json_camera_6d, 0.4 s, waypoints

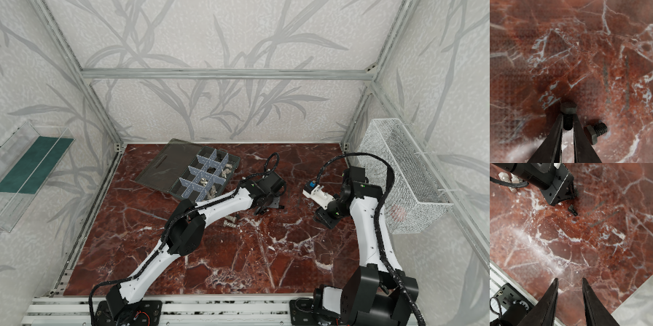R 248 178 805, -26 39 88, 72 -53 45, 31. L 107 153 999, 31 18 93, 95 4 -32, 13. Camera 888, 0 -64 -77
{"right": {"position": [0.248, 0.178, 0.805], "rotation": [-0.644, -0.753, 0.136, 0.718, -0.533, 0.448], "gripper": 0.031}, "left": {"position": [0.107, 0.153, 0.999], "rotation": [0.097, -0.982, 0.161, 0.947, 0.042, -0.317], "gripper": 0.013}}

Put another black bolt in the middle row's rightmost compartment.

{"right": {"position": [0.249, 0.178, 0.806], "rotation": [-0.645, -0.752, 0.134, 0.717, -0.534, 0.448], "gripper": 0.031}, "left": {"position": [0.082, 0.094, 0.921], "rotation": [0.176, -0.983, 0.058, 0.927, 0.145, -0.347], "gripper": 0.000}}
